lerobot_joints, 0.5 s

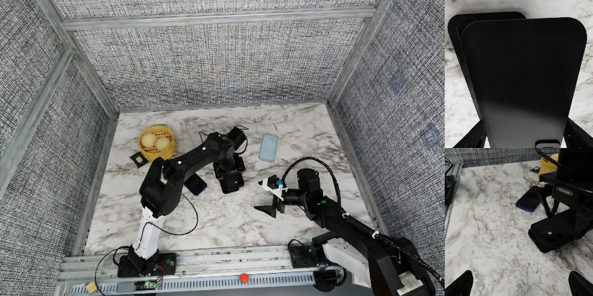R joints 16 59 15 8 -51 -29, 198 -109 118, 27 89 -38, 96 -29 -1, 94. L joints -42 124 100 -58 7 -53, 319 -17 64, 3 -19 -98, 16 -97 19, 74. Camera -117 21 921, 55 -1 -83, -5 -100 -3
{"right_j1.pos": 16.0, "right_j2.pos": 58.7, "right_j3.pos": 14.8, "right_j4.pos": 7.5, "right_j5.pos": -51.5, "right_j6.pos": -28.9, "right_grip.pos": 100, "left_j1.pos": -42.5, "left_j2.pos": 124.3, "left_j3.pos": 100.2, "left_j4.pos": -57.7, "left_j5.pos": 6.9, "left_j6.pos": -52.6, "left_grip.pos": 79}

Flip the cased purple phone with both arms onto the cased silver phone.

{"right_j1.pos": 16.2, "right_j2.pos": 58.7, "right_j3.pos": 14.8, "right_j4.pos": 7.5, "right_j5.pos": -51.5, "right_j6.pos": -28.9, "right_grip.pos": 100, "left_j1.pos": -44.3, "left_j2.pos": 130.8, "left_j3.pos": 108.1, "left_j4.pos": -68.9, "left_j5.pos": 0.4, "left_j6.pos": -56.4, "left_grip.pos": 64}
